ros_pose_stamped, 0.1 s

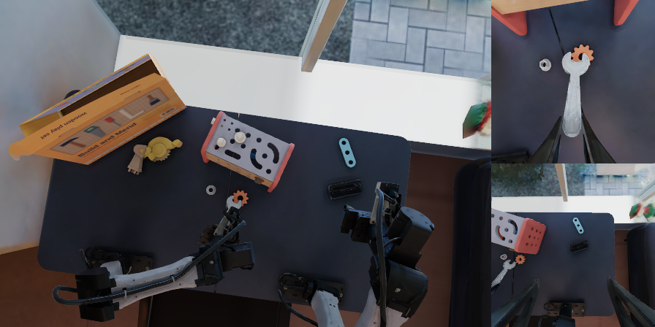R 270 -354 318, 48 1 -87, -1 -100 -1, 92. L 161 0 104, 36 2 -93, -31 -94 -14, 24. Camera 263 -65 1144, 10 2 -99, 13 -99 0
right_pose: {position: {x: 0.2699, y: -0.3537, z: 0.3178}, orientation: {x: -0.968, y: 0.004, z: -0.250, w: 0.004}}
right_gripper: {position: 0.0918}
left_pose: {position: {x: 0.1610, y: -0.0002, z: 0.1038}, orientation: {x: -0.969, y: 0.165, z: -0.180, w: 0.040}}
left_gripper: {position: 0.0243}

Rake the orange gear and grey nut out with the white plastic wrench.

right_pose: {position: {x: 0.2701, y: -0.3537, z: 0.3180}, orientation: {x: -0.968, y: 0.004, z: -0.251, w: 0.004}}
left_pose: {position: {x: 0.1586, y: 0.0009, z: 0.1102}, orientation: {x: -0.969, y: 0.161, z: -0.183, w: 0.033}}
left_gripper: {position: 0.0000}
